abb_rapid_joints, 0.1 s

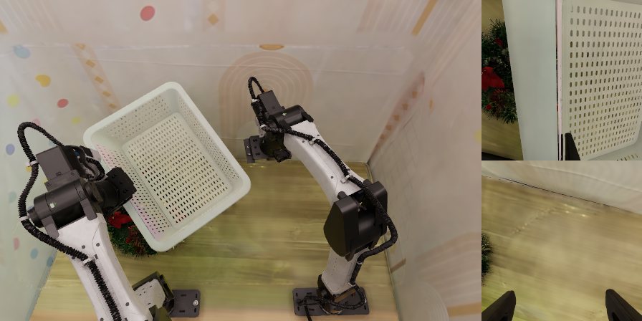R joints 25 102 98 -67 -2 15, 365 -53 200, 29 17 -94, 19 -97 -11, 77. L joints 31 59 82 -83 24 -11, 206 273 310, 60 -11 -79, 43 -79 44, 2. Camera -122 9 909, 55 0 -83, -1 -100 -1
T_ROB_R: MoveAbsJ [24.9,102.2,98.2,-66.6,-1.7,15.3], vmax, fine, tool0;
T_ROB_R: g_MoveTo 76.8;
T_ROB_L: MoveAbsJ [31.0,58.8,82.0,-83.0,23.9,-10.9], vmax, fine, tool0;
T_ROB_L: g_MoveTo 2.5;

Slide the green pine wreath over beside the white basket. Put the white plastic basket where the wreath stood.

T_ROB_R: MoveAbsJ [21.0,98.6,96.2,-70.2,-2.5,10.9], vmax, fine, tool0;
T_ROB_R: g_MoveTo 77.1;
T_ROB_L: MoveAbsJ [19.9,56.3,76.6,-80.1,17.3,-14.7], vmax, fine, tool0;
T_ROB_L: g_MoveTo 0.0;
